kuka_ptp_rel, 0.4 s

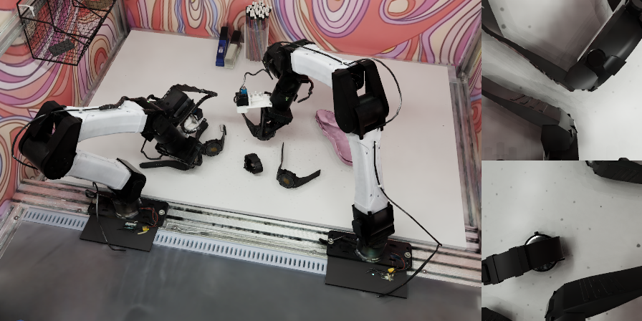R joints 40 116 96 -71 -25 -67, 252 -5 96, -27 32 -91, 94 30 -17, 16. L joints -31 55 26 -38 3 -13, 169 187 38, 30 -26 -92, -35 -92 15, 64. Camera -657 -123 1053, 63 13 -76, 20 -98 0

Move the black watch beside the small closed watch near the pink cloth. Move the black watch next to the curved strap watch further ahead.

R: PTP_REL {A1 0.00, A2 0.17, A3 0.00, A4 0.00, A5 0.00, A6 0.01}
R: GRIP(0.0)
L: PTP_REL {A1 0.42, A2 0.31, A3 0.24, A4 -0.08, A5 0.59, A6 -0.05}
L: GRIP(10.7)
